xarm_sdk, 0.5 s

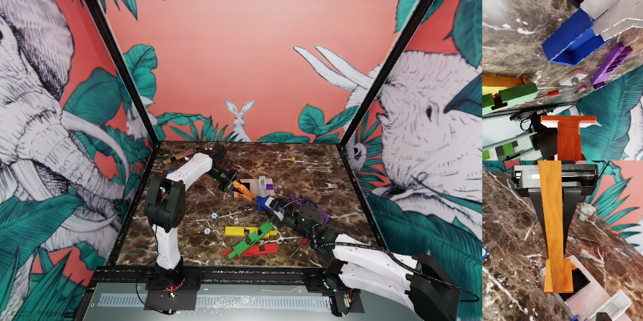R 227 -48 186, 66 72 -23, 74 -56 37, 42. L 314 46 145, -20 -73 -66, 75 -55 38, 14. Camera -129 56 874, 64 -1 -77, 1 -100 1
right.set_servo_cartesian([227.3, -48.1, 185.8, 122.5, -64.3, 107.5])
right.set_gripper_position(366)
left.set_servo_cartesian([313.7, 46.4, 145.2, 150.0, 40.8, 33.1])
left.set_gripper_position(121)

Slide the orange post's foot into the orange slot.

right.set_servo_cartesian([226.6, -47.7, 186.0, 122.0, -64.5, 108.2])
right.set_gripper_position(361)
left.set_servo_cartesian([312.5, 46.6, 144.3, 150.0, 41.1, 33.2])
left.set_gripper_position(0)
